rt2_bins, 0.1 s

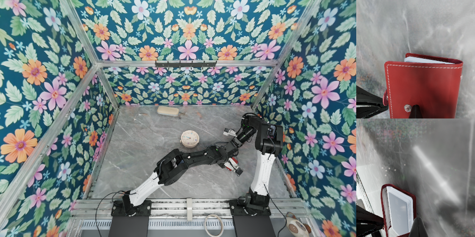R 330 -280 33, -36 63 -69, 47 -52 -71, 0. L 250 -243 46, 24 -53 -82, -56 61 -56, 0. Camera -110 62 911, 62 0 -78, 0 -100 0

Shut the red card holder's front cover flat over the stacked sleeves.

0 128 128 128 128 128 128 255 128 127 126 128 128 128 255
